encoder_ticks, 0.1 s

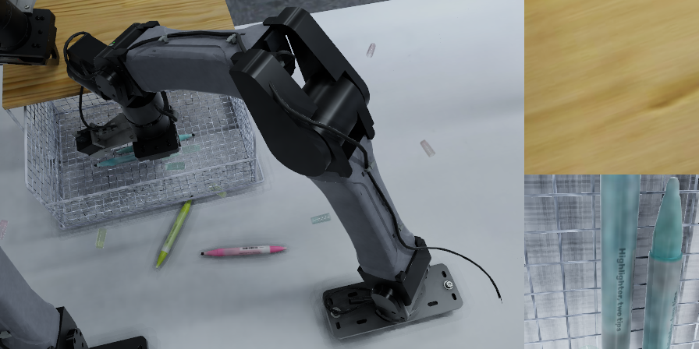R joints 45 122 97 -56 9 -48, 329 65 61, 19 -1 -98, 98 4 19, 27. L joints -2 106 102 -64 6 14, 431 202 199, 36 -11 -93, -30 -96 0, 27. Camera -124 -4 703, 48 -11 -87, -23 -97 0
2560,3438,3150,1407,2149,1498,27,2031,3254,3209,1319,2118,2210,27

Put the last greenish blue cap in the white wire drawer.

2586,3374,3143,1359,2172,1529,27,2033,3265,3199,1325,2120,2205,27
